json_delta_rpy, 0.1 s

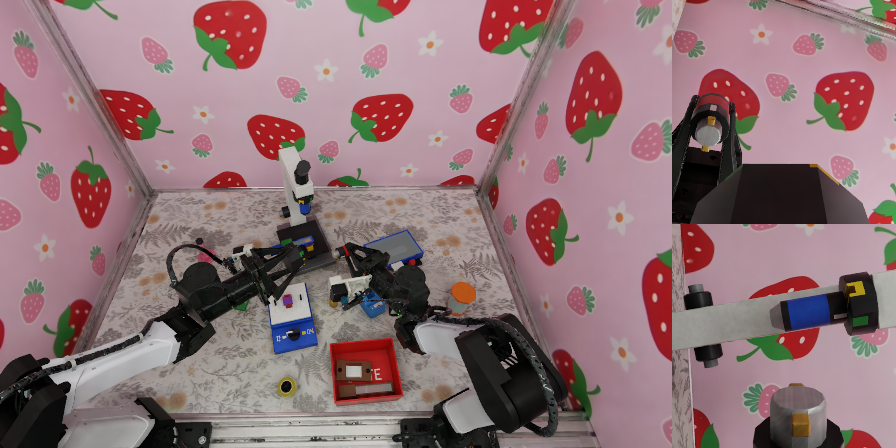R 347 -104 202, 77 63 2, 9 -13 99, 25. L 285 29 255, 57 -82 -1, 24 15 96, 56. Camera -141 -67 884, 64 -1 -77, -2 -100 -1

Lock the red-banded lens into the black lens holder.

{"right": {"position": {"x": -1.7, "y": 0.8, "z": 2.0}, "rotation": {"roll": -0.1, "pitch": -1.1, "yaw": 0.1}, "grip": 0.00}, "left": {"position": {"x": -0.3, "y": -0.1, "z": 0.0}, "grip": 0.16}}
